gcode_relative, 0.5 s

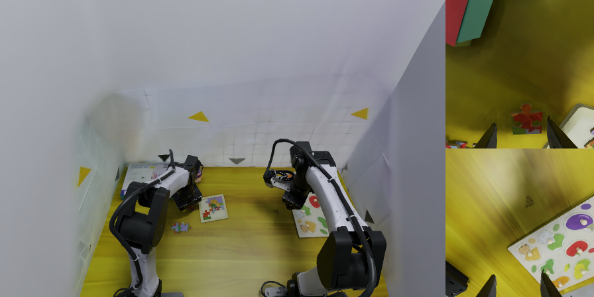R 265 -240 164, 2 0 -100, 82 -57 2, 37. L 332 126 20, -1 0 -100, 50 -87 -1, 43. Camera -77 23 903, 62 -4 -78, -5 -100 2

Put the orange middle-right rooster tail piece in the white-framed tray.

T1 G91 G1 X0.0 Y0.0 Z0.0 A0.0 B0.0 C0.0 S37.6
T2 G91 G1 X0.6 Y0.6 Z-0.4 A0.0 B0.0 C0.0 S43.6
